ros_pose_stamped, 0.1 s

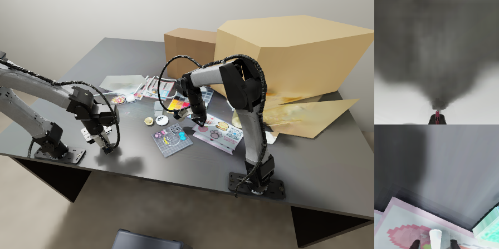R 261 -164 23, 3 -22 -97, 99 17 -1, 26. L 87 251 21, 13 14 -98, -75 66 0, 2. Camera -326 -203 672, 65 12 -75, 18 -98 0
right_pose: {position: {x: 0.2614, y: -0.1642, z: 0.0234}, orientation: {x: 0.641, y: 0.759, z: -0.076, w: 0.083}}
right_gripper: {position: 0.0257}
left_pose: {position: {x: 0.0865, y: 0.2507, z: 0.0205}, orientation: {x: -0.408, y: 0.908, z: 0.040, w: 0.087}}
left_gripper: {position: 0.0021}

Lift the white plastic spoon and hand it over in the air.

right_pose: {position: {x: 0.2615, y: -0.1630, z: 0.0142}, orientation: {x: 0.641, y: 0.759, z: -0.078, w: 0.084}}
right_gripper: {position: 0.0246}
left_pose: {position: {x: 0.0863, y: 0.2507, z: 0.0153}, orientation: {x: -0.406, y: 0.909, z: 0.043, w: 0.088}}
left_gripper: {position: 0.0000}
